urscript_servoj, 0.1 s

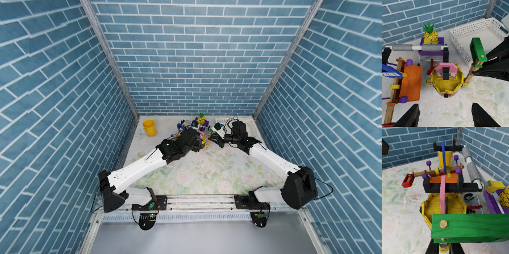R joints 22 77 56 -11 -38 -20, 318 -59 232, 37 83 -42, 91 -42 -2, 15. L joints -55 74 75 -39 -24 -18, 270 44 292, 75 -35 -56, -43 -90 0, 65. Camera -138 74 864, 65 -1 -76, -1 -100 1
servoj([0.3860, 1.3420, 0.9797, -0.1960, -0.6714, -0.3567]) # right
rq_move(215) # right
servoj([-0.9559, 1.2941, 1.3041, -0.6766, -0.4141, -0.3081]) # left
rq_move(76) # left

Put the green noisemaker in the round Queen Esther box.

servoj([0.3847, 1.3727, 0.8863, -0.0580, -0.6786, -0.3599]) # right
rq_move(255) # right
rq_move(77) # left
